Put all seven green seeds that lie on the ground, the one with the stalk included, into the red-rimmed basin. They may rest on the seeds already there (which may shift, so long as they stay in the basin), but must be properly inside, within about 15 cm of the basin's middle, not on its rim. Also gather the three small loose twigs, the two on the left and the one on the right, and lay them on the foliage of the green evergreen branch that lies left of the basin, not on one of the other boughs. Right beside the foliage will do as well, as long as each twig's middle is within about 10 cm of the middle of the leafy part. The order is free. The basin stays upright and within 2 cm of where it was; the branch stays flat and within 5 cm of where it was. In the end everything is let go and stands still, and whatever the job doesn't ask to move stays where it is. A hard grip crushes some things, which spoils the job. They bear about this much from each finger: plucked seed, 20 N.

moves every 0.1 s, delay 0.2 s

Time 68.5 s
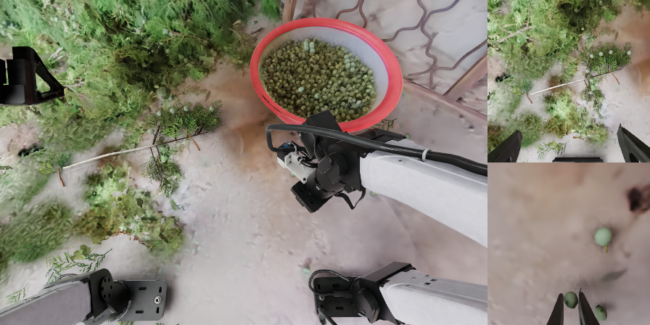C567 R535629285492599507577502564013 L423564300501589545600498503092

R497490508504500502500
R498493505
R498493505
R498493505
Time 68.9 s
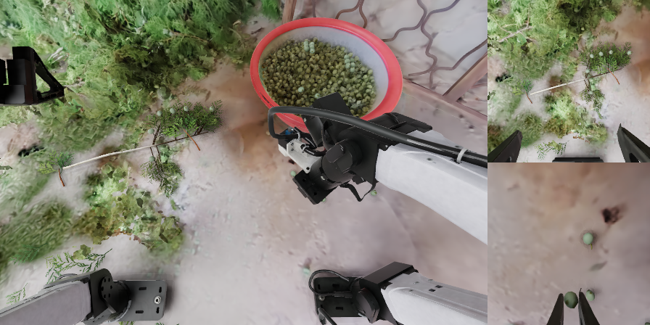C567 R534626287490599510577501564013 L423564300501589545600498503092

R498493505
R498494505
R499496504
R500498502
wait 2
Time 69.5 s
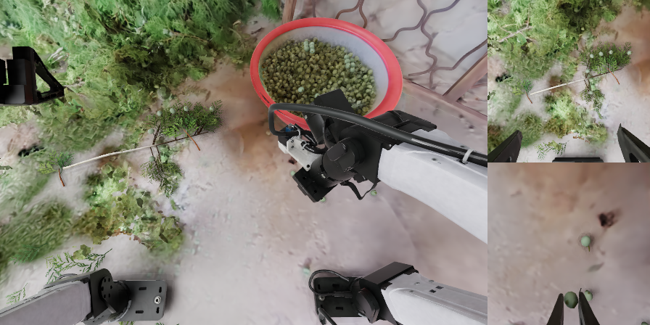C567 R533624288490599512577500564013 L423564300501589545600498503092

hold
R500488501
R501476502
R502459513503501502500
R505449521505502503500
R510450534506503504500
